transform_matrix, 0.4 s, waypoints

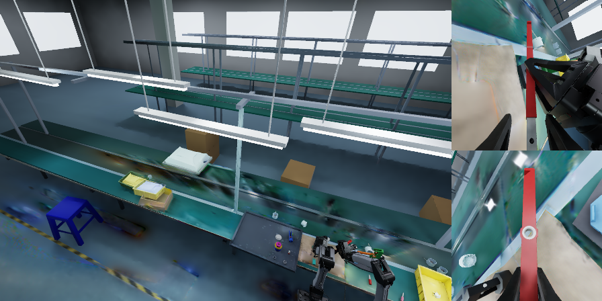R 440 -19 91, 76 -10 -65, -57 -58 -58, 18. L 383 46 99, 38 -84 -39, -32 -52 79, 42. Camera -861 589 1754, 80 25 -54, 30 -95 0
right matrix: 0.316 -0.572 0.757 0.440 -0.808 -0.580 -0.101 -0.019 0.497 -0.580 -0.646 0.091; gripper: 0.018
left matrix: 0.865 -0.324 0.383 0.383 0.177 -0.517 -0.838 0.046 0.469 0.792 -0.390 0.099; gripper: 0.042

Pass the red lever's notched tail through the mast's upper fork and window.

right matrix: 0.316 -0.572 0.757 0.440 -0.809 -0.579 -0.100 -0.019 0.495 -0.581 -0.646 0.091; gripper: 0.000
left matrix: 0.867 -0.329 0.375 0.387 0.169 -0.514 -0.841 0.039 0.469 0.792 -0.390 0.097; gripper: 0.034
